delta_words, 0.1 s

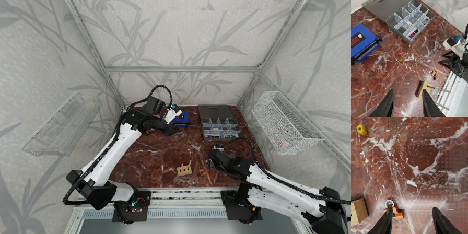R 225 708 220, -7 89 44, 99 12 -7, 50. L -5 498 328, 64 72 26, 57 -23 -79, 36. Camera 798, -1 77 63, 100 1 0

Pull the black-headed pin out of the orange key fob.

R left 48 down 31 near 26 tipnear 2 ccw 16 tipright 6 open 1 L right 0 open 1
